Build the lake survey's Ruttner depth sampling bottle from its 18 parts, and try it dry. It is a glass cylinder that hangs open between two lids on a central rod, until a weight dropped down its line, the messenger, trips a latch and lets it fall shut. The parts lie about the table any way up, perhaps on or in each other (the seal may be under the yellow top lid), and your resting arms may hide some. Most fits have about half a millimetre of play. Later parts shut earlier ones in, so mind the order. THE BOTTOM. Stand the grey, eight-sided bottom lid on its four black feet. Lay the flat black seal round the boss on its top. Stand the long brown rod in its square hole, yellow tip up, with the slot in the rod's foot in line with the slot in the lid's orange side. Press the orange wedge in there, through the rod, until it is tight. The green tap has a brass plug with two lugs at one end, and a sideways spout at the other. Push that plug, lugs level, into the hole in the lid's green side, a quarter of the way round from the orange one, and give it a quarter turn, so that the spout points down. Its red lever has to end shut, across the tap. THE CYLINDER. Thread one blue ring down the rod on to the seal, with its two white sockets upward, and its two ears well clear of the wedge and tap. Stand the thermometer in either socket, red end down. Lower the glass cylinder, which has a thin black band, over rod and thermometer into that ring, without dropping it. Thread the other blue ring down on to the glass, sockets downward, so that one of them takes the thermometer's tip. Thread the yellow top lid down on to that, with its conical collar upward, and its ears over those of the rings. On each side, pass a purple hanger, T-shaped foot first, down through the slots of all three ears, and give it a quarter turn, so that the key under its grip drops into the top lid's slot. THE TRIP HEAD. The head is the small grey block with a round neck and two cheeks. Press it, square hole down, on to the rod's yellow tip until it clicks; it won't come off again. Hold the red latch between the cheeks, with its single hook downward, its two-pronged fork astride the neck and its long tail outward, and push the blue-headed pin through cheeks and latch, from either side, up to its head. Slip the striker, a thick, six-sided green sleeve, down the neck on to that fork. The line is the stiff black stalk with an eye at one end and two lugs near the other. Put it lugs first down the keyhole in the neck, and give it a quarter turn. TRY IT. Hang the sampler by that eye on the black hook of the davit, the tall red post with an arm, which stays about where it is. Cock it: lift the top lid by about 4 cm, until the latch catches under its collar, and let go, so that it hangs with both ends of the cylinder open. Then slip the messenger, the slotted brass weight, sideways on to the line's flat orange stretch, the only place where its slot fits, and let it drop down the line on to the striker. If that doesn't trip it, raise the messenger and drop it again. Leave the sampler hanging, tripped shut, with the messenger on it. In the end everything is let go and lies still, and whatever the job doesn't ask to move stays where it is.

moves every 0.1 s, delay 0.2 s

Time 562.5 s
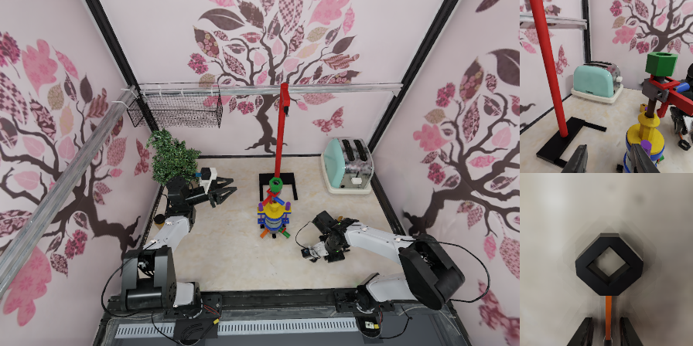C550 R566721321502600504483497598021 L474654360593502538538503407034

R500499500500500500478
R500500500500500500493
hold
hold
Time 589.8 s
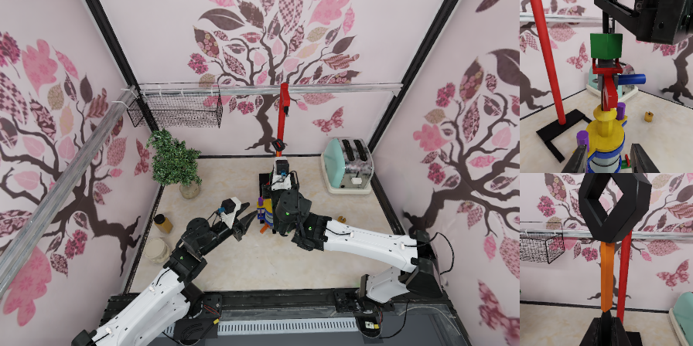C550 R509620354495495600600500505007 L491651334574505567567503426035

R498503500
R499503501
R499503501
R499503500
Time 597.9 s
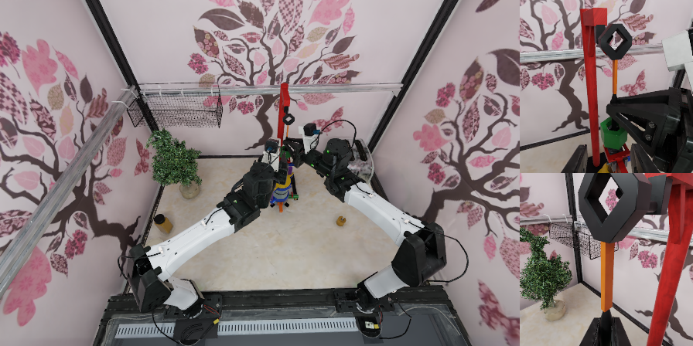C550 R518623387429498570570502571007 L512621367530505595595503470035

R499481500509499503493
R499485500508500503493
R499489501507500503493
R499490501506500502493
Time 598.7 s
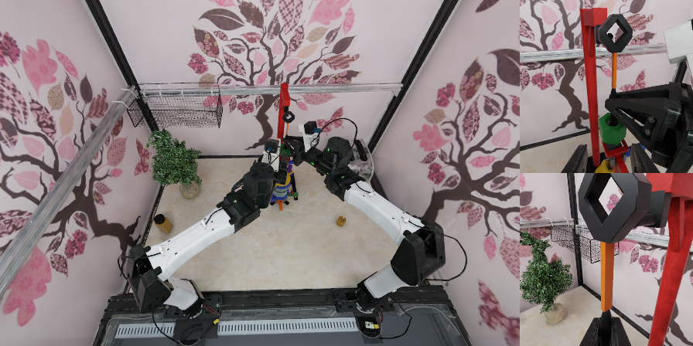C550 R518622388428497569569502572007 L512621367530505595595503470035

R501483497508500503493
R502483497508500503493
R501482500508500503493
R501483503508500503493
R501483506508500504493
R501483508508500504493
R500481508509500504493
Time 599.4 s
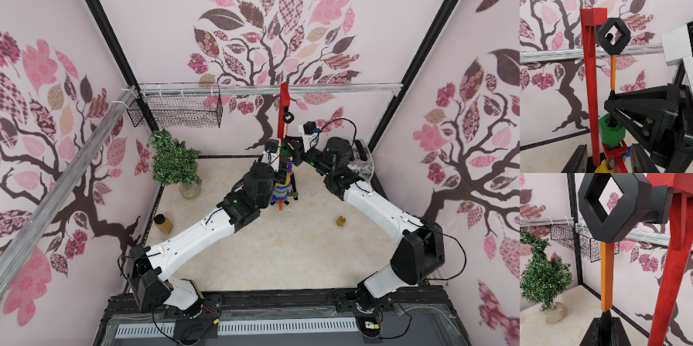C550 R518622388428497569569502572007 L512621367530505595595503470035

R501479508510499504493
R500477504510499504493
R500477502509499504493
R500477499509500504493
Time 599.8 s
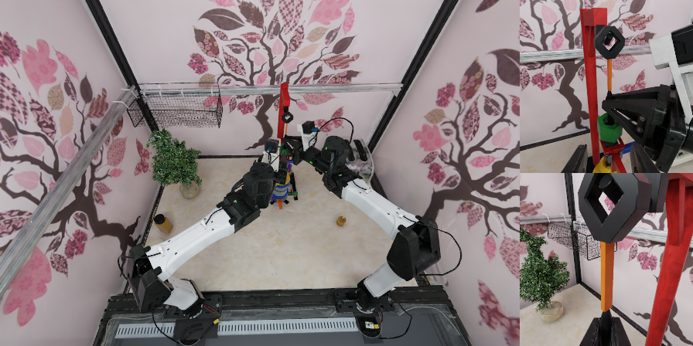C550 R518624391428498569569502572007 L512621367530505595595503470035

R501477498509500504493
R501478498509500504493
R501478498509500504493
R501478498509500504493
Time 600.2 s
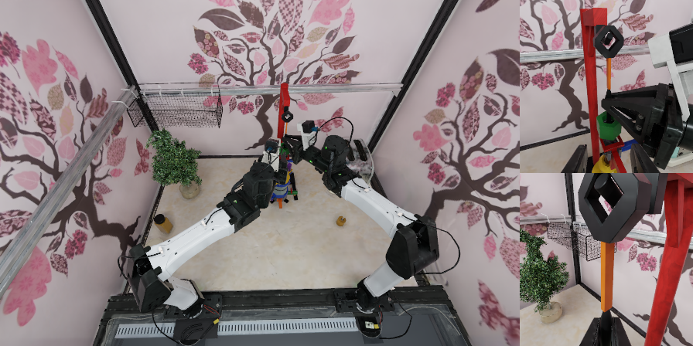C550 R518624392428497569569501572007 L512621367530505595595503470035

R501478498509500504493
R501479498508500504493
R501480499508500504493
R501482499508500504493
R501484499507500504493
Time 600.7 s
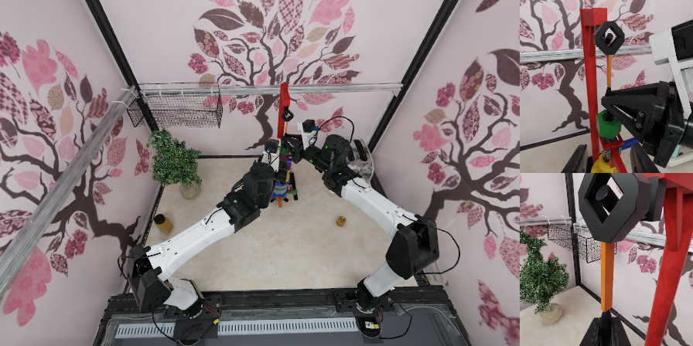C550 R518622392428496569569501572007 L512621367530505595595503470035

R501484498507500504493
R501483498508500503493
R501483498508500504493
R501483498508500504493
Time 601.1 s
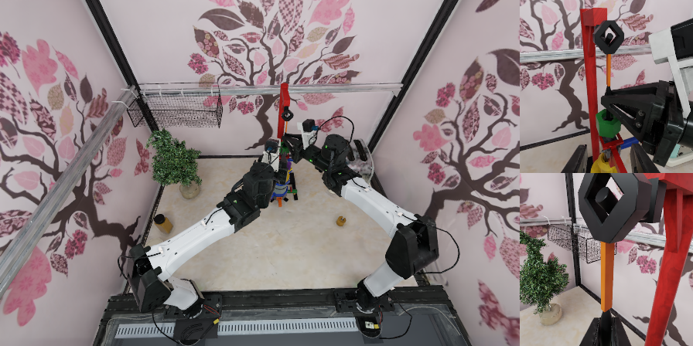C550 R518623392428496569569501572007 L512621367530505595595503470035

R501483498508500504493
R501483498508500503493
R501485500507500503493
R501487502507500503493
R501488504507500503493
R501488506507500504493
R501485506508499504493
R501480506509499504493
R500477503509499504493
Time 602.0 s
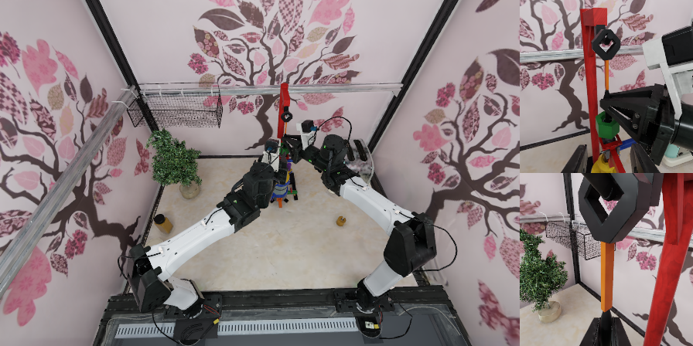C550 R518626394428498569569501572007 L512621367530505595595503470035

R500477503509499504493
R500477502509499504493
R500478501509499504493
R500478499508500504493
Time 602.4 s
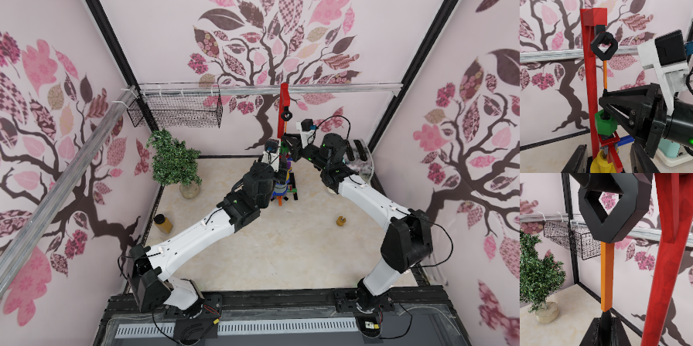C550 R518626396428498569569501572007 L512621367530505595595503470035

R500477498508500504493
R500477497508500504493
R500478497508499504493
R500479497508499504493
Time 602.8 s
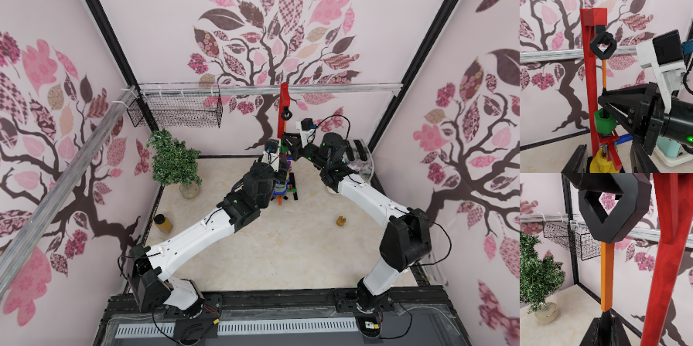C550 R518626397428497569569501572007 L512621367530505595595503470035

R500480497508500504493
R500480497508500504493
R501482498508500503493
R500482497508500503493
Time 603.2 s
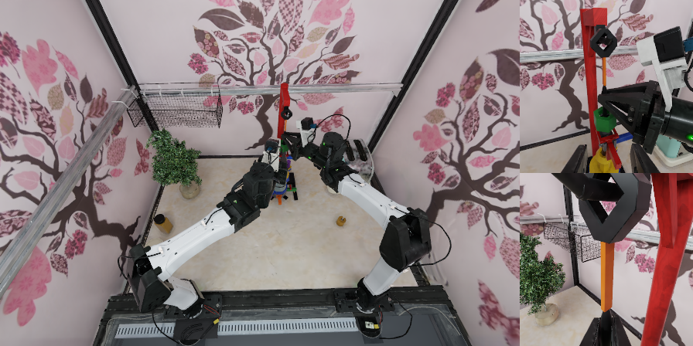C550 R518625397428497569569501573007 L512621367530505595595503470035

R500482497508500503493
R501483498507500503493
R501483498507500503493
R500483497507500503493
R500484498507500503493
R501484498507500503493
R501485498507500503493
R501485498507500503493
R500486497507500503493
R501487498507500503493
R501490498507500503493
R501493498506500503493
R500500499504500502493
R500508500502500501493
R500515501499500500493
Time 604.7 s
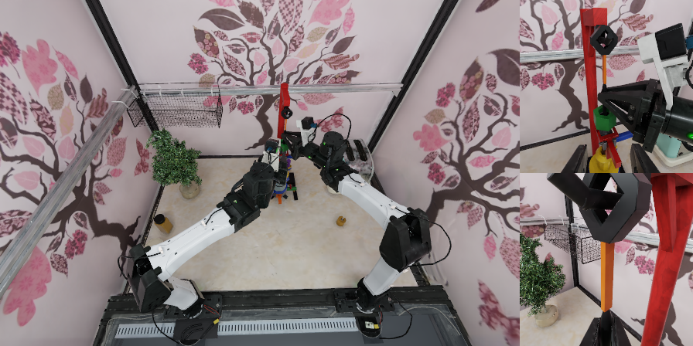C550 R518624397427496569569501573007 L512621367530505595595503470035

R500521502498500499493
R499525502496500498493
R499525502496500498493
R498526502496500498493
R499527503495500498493
R499529503495500498493
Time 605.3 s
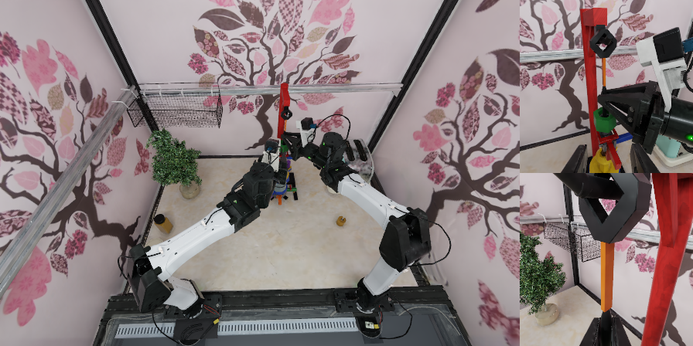C550 R518625397427497569569501573007 L512621367530505595595503470035

R499530503494500497493
R498533503493500497493
R498536504493500497493
R498536504493500497493
R499536504493500497493
R499536504493500497493
R499536504493500497493
R498535504493500497493
R498535504493500497493
R498535504493500496493
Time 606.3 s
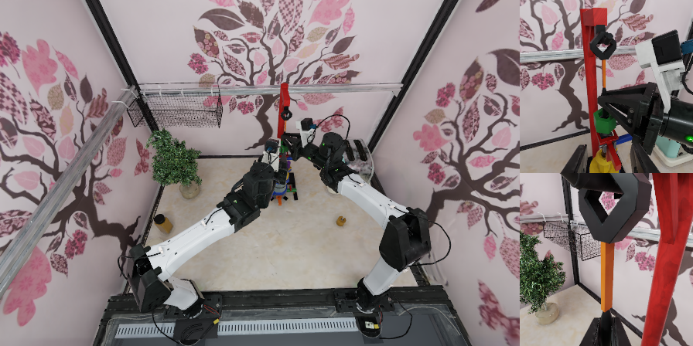C550 R518626397427497569569502573007 L512621367530505595595503470035

R499534504492500496493
R498534504491500496493
R498533504490500495493
R498533504489500495493
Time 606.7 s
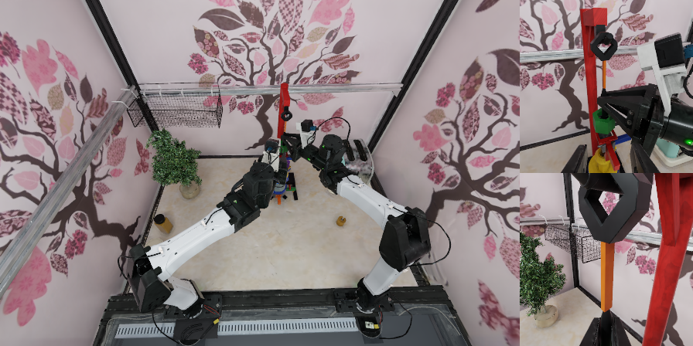C550 R517626397427494568568501573007 L512621367530505595595503470035

R498533504489500495493
R498533504489500495493
R499532504490500495493
R499532504490500495493
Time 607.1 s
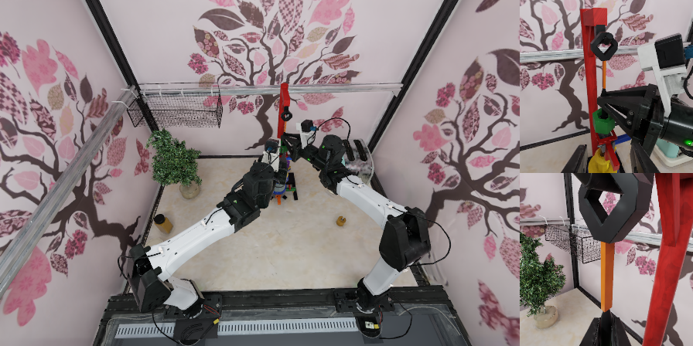C550 R517626397427494568568500573007 L512621367530505595595503470035

R499532504490500495493
R499531504489500495493
R499531504489500495493
R499531504489500495493
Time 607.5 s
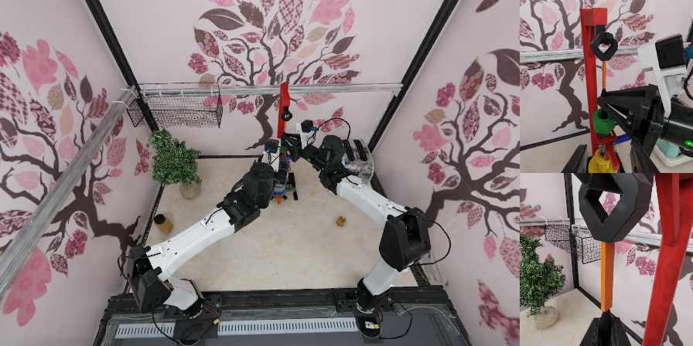C550 R517626397427493568568500573007 L512621367530505595595503470035

R499532504489500495493
R499531504489500495493
R499531504489500495493
R499530504490500495493
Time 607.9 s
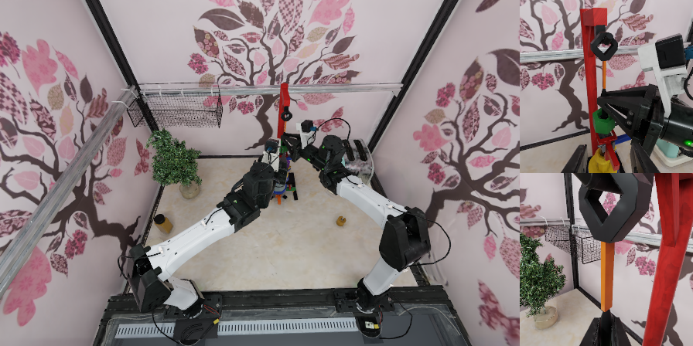C550 R517626397427493568568500573007 L512621367530505595595503470035

R499530504489500495493
R499530504490500495493
R499530504490500495493
R499530504490500495493
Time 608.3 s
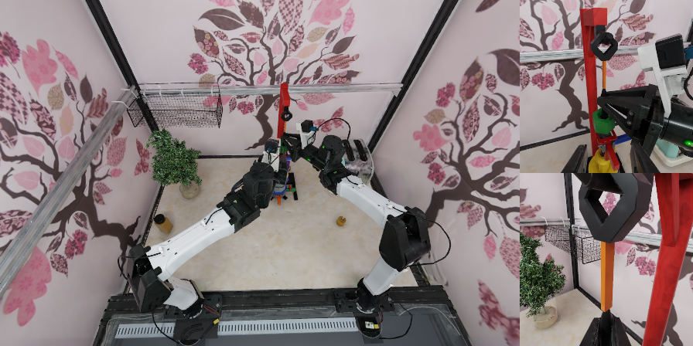C550 R517626397427493568568500573007 L512621367530505595595503470035

R499530504490500495493
R499530504490500495493
R499529504490500495493
R499529504490500495493
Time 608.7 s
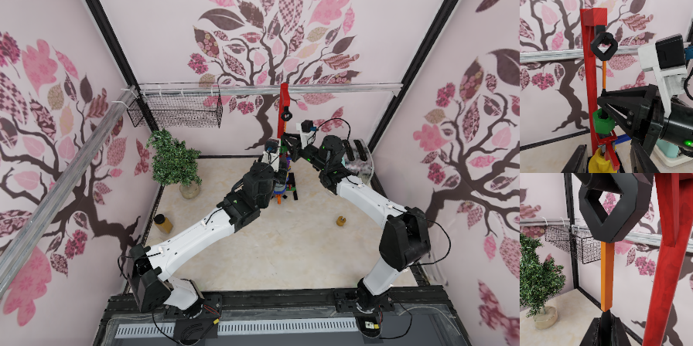C550 R517626397427493568569500573007 L512621367530505595595503470035

R499529504490500495493
R499530504490500495493
R499530504490500495493
R499528504490500496493
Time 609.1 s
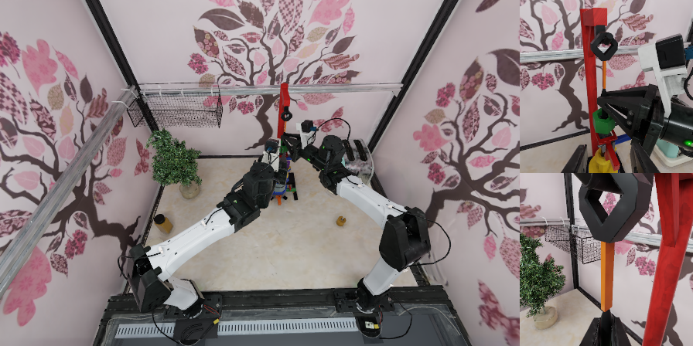C550 R517626397427493568569500573007 L512621367530505595595503470035

R499528504490500496493
R499528504490500496493
R499528504490500496493
R499528504490500496493
